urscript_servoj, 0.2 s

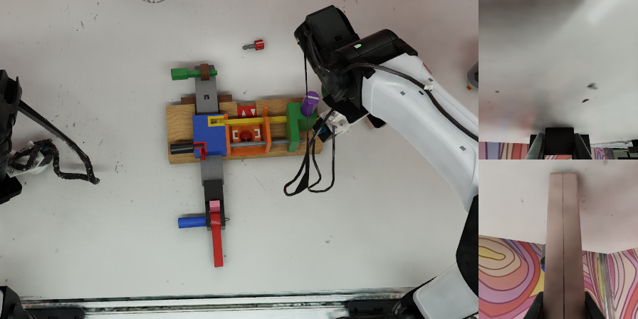R joints 25 100 74 -61 45 -96, 343 -275 141, 35 -62 -70, 87 49 -1, 32. L joints 2 102 53 -60 -24 50, 203 378 17, -32 39 -87, -78 -63 0, 22. Camera 0 0 854, 31 -5 -95, -3 -100 4
servoj([0.4422, 1.7367, 1.2970, -1.0700, 0.7806, -1.6839]) # right
rq_move(167) # right
servoj([0.0352, 1.7774, 0.9190, -1.0403, -0.4169, 0.8707]) # left
rq_move(195) # left

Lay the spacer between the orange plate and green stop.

servoj([0.4423, 1.7388, 1.2978, -1.0717, 0.7783, -1.6836]) # right
rq_move(115) # right
servoj([0.0336, 1.7430, 0.9450, -1.1011, -0.4136, 0.8685]) # left
rq_move(255) # left
